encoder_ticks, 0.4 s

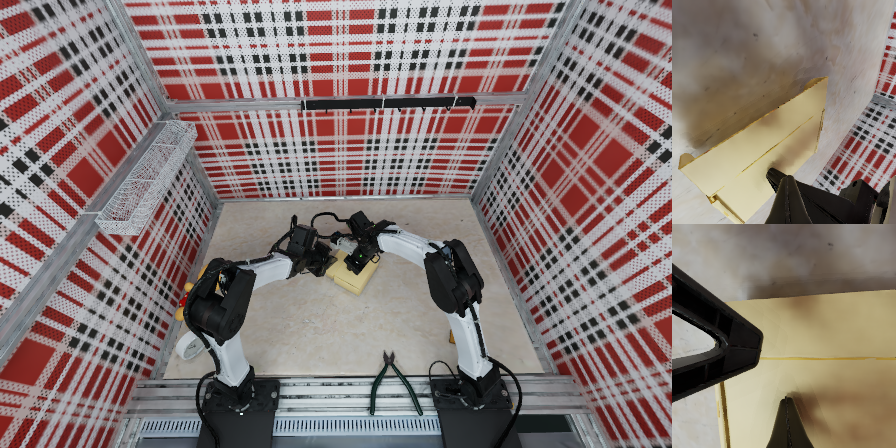R joints 34 125 96 -45 -16 -18, 372 1 56, 7 37 -93, 81 -56 -17, 0. L joints -25 104 59 -2 22 -82, 387 56 87, 42 -61 -68, 58 -40 71, 0. Camera -123 35 884, 64 1 -77, 0 -100 -2
2436,3473,3143,1533,1868,1848,0,1760,3234,2719,2030,2298,1110,0

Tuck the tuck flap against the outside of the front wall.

2436,3475,3141,1529,1870,1847,0,1760,3250,2707,2049,2290,1101,0
